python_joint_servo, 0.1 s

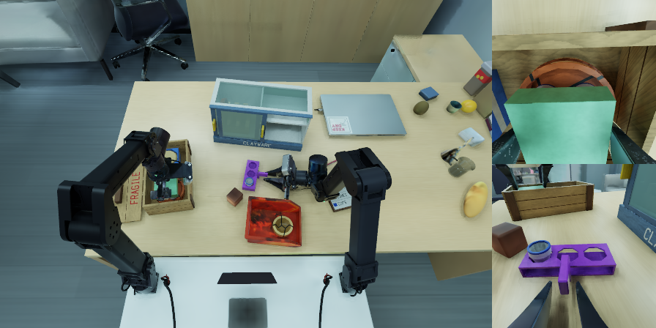R joints 11 125 44 58 -66 -21, 351 -68 20, 16 97 -18, 98 -17 -5, 24. L joints -6 93 66 -61 -2 76, 288 281 64, 0 1 -100, -99 -15 0, 76. Camera -113 30 866, 52 -2 -85, 0 -100 2
right.servo_j([0.199, 2.188, 0.762, 1.011, -1.149, -0.363])
right.gripper.move(0.024)
left.servo_j([-0.108, 1.617, 1.158, -1.070, -0.033, 1.322])
left.gripper.move(0.076)

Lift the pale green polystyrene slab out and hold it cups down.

right.servo_j([0.201, 2.183, 0.759, 1.037, -1.137, -0.370])
right.gripper.move(0.026)
left.gripper.move(0.062)
